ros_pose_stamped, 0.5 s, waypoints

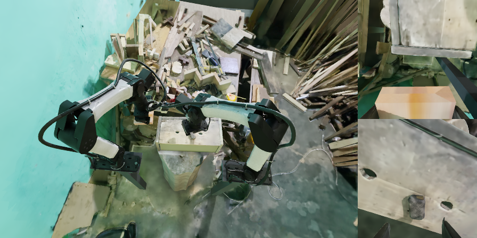R 165 -34 191, 1 2 -100, 45 -89 -1, 53. L 208 179 237, 0 -16 -99, -100 -3 1, 73. Camera -199 13 1020, 45 3 -89, 9 -100 2
right_pose: {position: {x: 0.1649, y: -0.0341, z: 0.1910}, orientation: {x: -0.973, y: -0.231, z: -0.005, w: 0.009}}
right_gripper: {position: 0.0533}
left_pose: {position: {x: 0.2079, y: 0.1794, z: 0.2372}, orientation: {x: 0.715, y: -0.694, z: 0.057, w: 0.060}}
left_gripper: {position: 0.0734}

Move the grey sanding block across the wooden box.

right_pose: {position: {x: 0.1623, y: -0.0358, z: 0.1546}, orientation: {x: -0.972, y: -0.235, z: 0.005, w: -0.004}}
right_gripper: {position: 0.0520}
left_pose: {position: {x: 0.2077, y: 0.1790, z: 0.2373}, orientation: {x: 0.715, y: -0.695, z: 0.057, w: 0.061}}
left_gripper: {position: 0.0571}
